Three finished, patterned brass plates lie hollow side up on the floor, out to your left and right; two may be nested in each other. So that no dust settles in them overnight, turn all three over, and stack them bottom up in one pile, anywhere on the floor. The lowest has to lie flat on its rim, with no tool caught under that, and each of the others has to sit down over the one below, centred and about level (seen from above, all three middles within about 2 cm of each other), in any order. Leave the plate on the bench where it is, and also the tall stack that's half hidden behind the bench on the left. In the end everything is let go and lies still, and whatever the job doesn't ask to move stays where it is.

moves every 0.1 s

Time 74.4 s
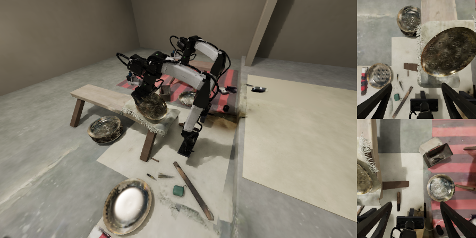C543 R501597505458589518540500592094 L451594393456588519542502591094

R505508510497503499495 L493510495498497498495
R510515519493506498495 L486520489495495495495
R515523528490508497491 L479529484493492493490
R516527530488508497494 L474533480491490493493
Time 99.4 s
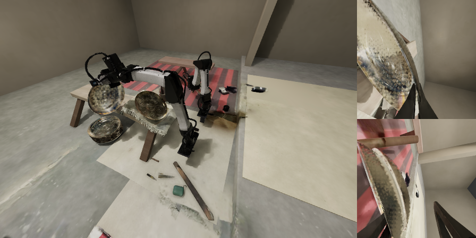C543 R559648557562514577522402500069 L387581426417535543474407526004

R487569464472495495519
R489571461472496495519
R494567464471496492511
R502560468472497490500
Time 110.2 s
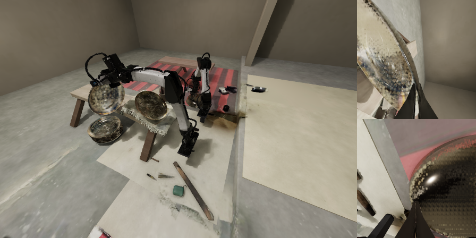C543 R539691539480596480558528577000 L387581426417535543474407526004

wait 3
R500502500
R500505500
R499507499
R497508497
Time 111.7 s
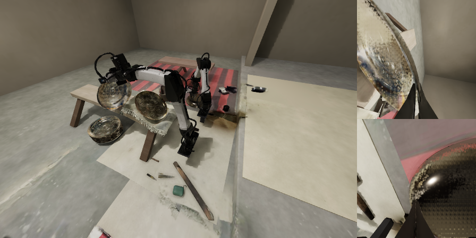C543 R537693538478596482558528577000 L393583443423534554477406526004

R490507488498500498500 L528502530504509495497
R490507487497500498500 L533502533504511494497
R490507487497500498500 L537503535503512494497
R490508486497500499500 L541504539503514493497
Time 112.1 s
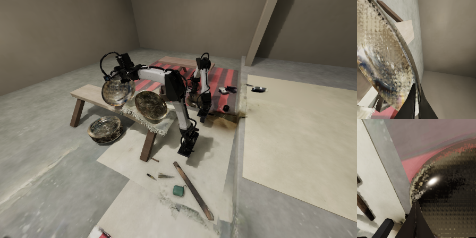C543 R536693538479596483558527577000 L397583452426532560480405526004

R490508486497500499500 L537504532503512493497
R490508486497500499500 L540504534503513492497
R490508485497499499500 L542505534503513493497
R490508485497499499500 L545505537502514493497
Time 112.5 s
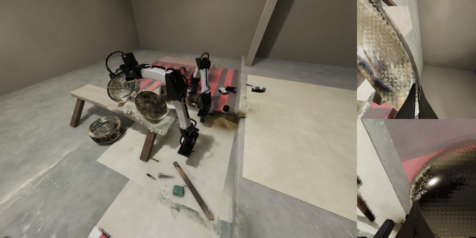C543 R536693537479596483559526577000 L404583462432530567483405526004

R490508485496499499500 L540505530502513493497
R491508486496499499500 L544505531502514492497
R492508486496499499500 L545506532501514492497
R493508486496499500500 L547506534501514492497
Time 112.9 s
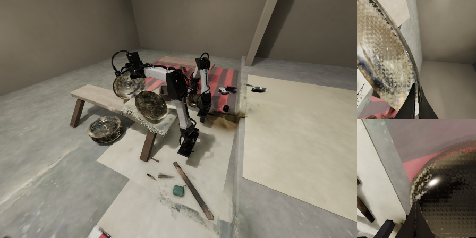C543 R535694537479596483559526577000 L411583472438529573485404525004

R493508487496499500500 L543506528501513492497
R493508486496499500500 L544508529501513493497
R493507486496499499500 L544509528500513493497
R493508486496500499500 L546509531500514493497
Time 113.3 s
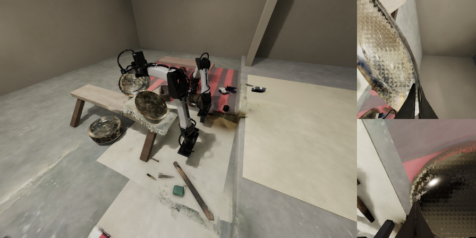C543 R535694537479596483559526577000 L420583481445528579488404526004

R493508486496500499500 L542509526500513492497
R493502486496499500500 L544510528500513492497
R493497486496499500500 L542509527500513494497
R493492487496499500500 L539507527500512496497
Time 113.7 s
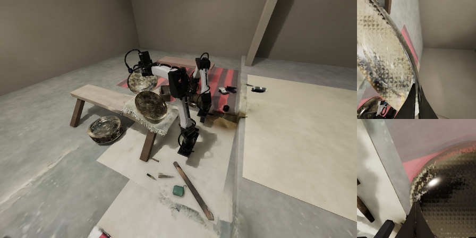C543 R535694537479596483559526577000 L432586490456529585488404527004

R493492487497499500500 L530505520501509496497
R493483487497500500500 L531505522501509497497
R493473488497500499500 L532507525502510497497
R495464490497500499500 L536507530502511498497
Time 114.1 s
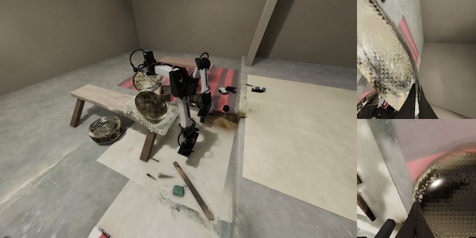C543 R534693535479596482557527577000 L441587497464530588489405528004

R497464493 L529505525502510498497
R507460500499504500500 L531505525502510498497
R515457505499507501500 L532504525503510498497
R521451511500509502500 L535503528504511499497
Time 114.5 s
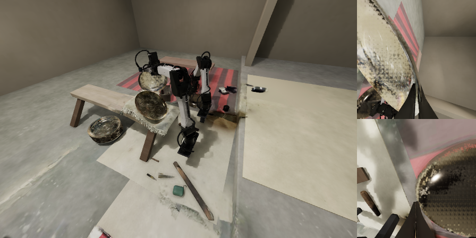C543 R536686535478596482560528575000 L449590505472530591491405529004

R518456512501507502500 L530502524504509499497
R522460511502507502500 L532503524503510498497
R527465508502507503500 L533504524503510498497
R534465510502509504500 L536504526503511498497
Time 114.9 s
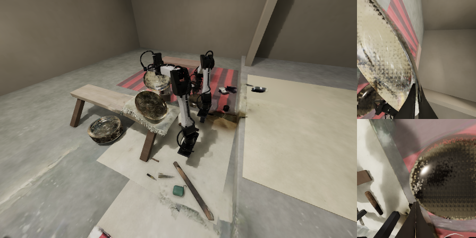C543 R544680540474596486566528569000 L458592512480528594494404528004

R529467511503508503500 L531502522504509498497
R528466511504507503500 L535500523504510498497
R529465510505507503500 L536497523505510499497
R533463511505509504500 L538497525506511499497
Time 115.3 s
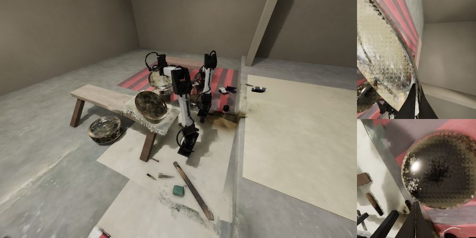C543 R555676544470595492572529563000 L468596519488528595496404527004

R529465510505508503500 L533496521505510499497
R528463508506507503500 L535495521505510499497
R528461506506507504500 L536493521506510498497
R532458507507508505500 L539491524507511499497
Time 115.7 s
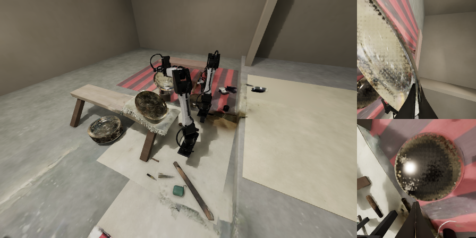C543 R566672547466594500578529556000 L477600525496527596498404527004

R528461507506507504500 L534488520507510499497
R527461506506507503500 L537486520507510499497
R527460504506507504500 L539482520508510499497
R531458505507508504500 L541478522510510499497
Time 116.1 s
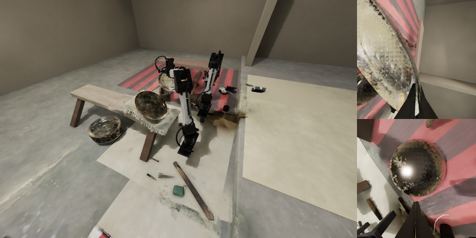C543 R577666550463592509582528549000 L488605531504527596499404527004

R527461503506507504500 L535476518510509499497
R526462501506508504500 L537477517510510498497
R526463500506508504500 L538479517509510498497
R531462500507509505500 L541480519509511498497
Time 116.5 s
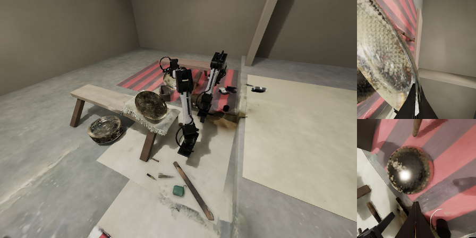C543 R588660551461590519586528542000 L498606536511524596500403524004

R526465500506508504500 L536480516509509499497
R526467499506507504500 L540480515509510498497
R524469497506507505500 L543481514509511498497
R529468498506508505500 L546482516509511498497
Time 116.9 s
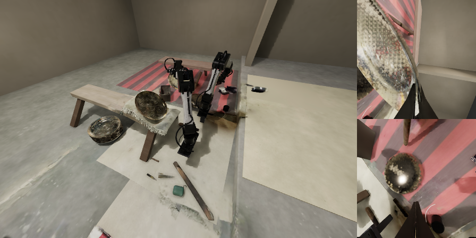C543 R600654552462588530590526536000 L509609540519522596502402522004

R522474497504507505500 L537479512509509498497
R519477496504506505500 L539480511509510497497
R515479496503505506500 L541480510509510497497
R519477496504506506500 L544481512510510497497
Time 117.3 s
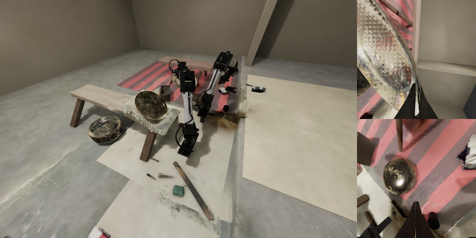C543 R609650552463585538592527530000 L520612544526520594503402520004

R516478497504505505500 L537480510509509498497
R506482496502503504500 L540482508509510497497
R495486498500500504500 L542482507509510497497
R492488499499499504500 L545483508510510497497
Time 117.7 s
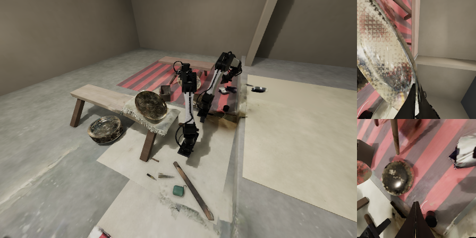C543 R614648551464583542593527526000 L531615546533518593503402518004

R493489500499499503500 L537481507509509497497
R494489500 L539484505509509497497
R494489500 L540487504509510496497
R494490500 L541489504510509496497
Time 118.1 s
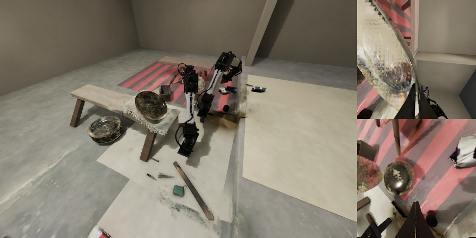C543 R613646551463583542592528526000 L542620548540515590504401515004

R494494500 L537495503509509496497
R495496499 L532497502508508497497
R497498500 L524495501508507497497
R499498501 L517493501508505497497
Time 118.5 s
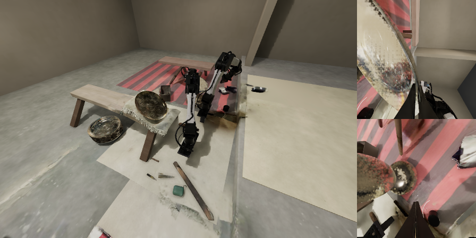C543 R612645550461583540591531527000 L551626548546513588504401513004

R501498501 L510493501507503497497
R501498501 L508494500506503497497
R501498501 L507496499505503497497
R501498501 L507500498504503498497
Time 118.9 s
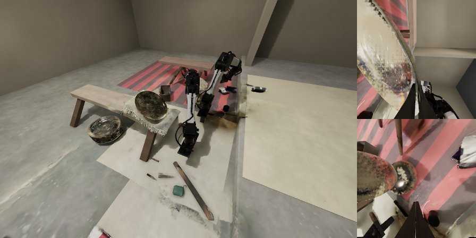C543 R612645550461583540591530527000 L551626549546509588503400508004

L508504498502503498497
L508507498501503498497
L508507498501503498497
L508504497501503498497
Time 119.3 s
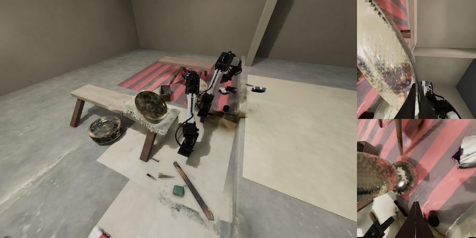C543 R612645551461583540591530527000 L551629549546509588503400508004

L508500497502503498497
L508496497502503498497
L508494498502503498497
L508494498502503498497
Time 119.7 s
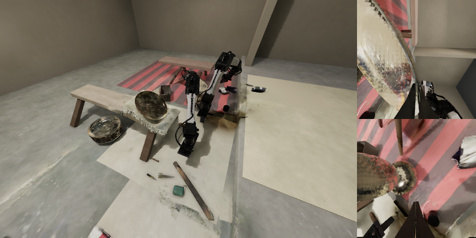C543 R612645551461583540591530527000 L551630549546509588503400509004

L508494498502503498497
L507495498502503498497
L506496499
L503497499
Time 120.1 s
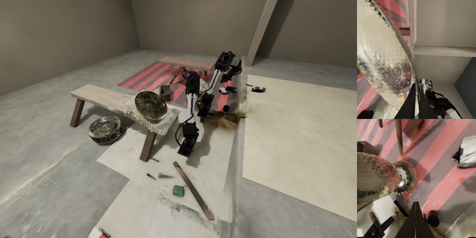C543 R612645551461583540591530527000 L553629548549507587501400508004

L500498500
L498498501
L497498501
L497498501
L498497501
L497497501
L498497501
L498497501
L499497501
L506506507501499500506
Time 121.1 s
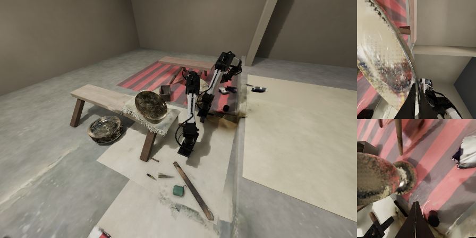C543 R612645551461583540591530527000 L554629548549507587501400508004

L513515514
L514519515
L514517512
L510504506
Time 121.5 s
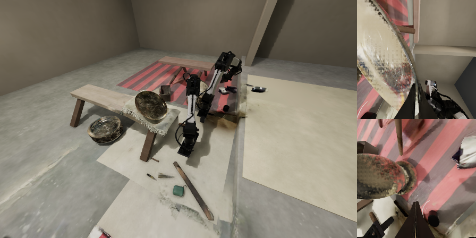C543 R612645551461583540591530527000 L557637551550507586501400508004

L505499505
L500499500
L497500496
L493503489499498501500
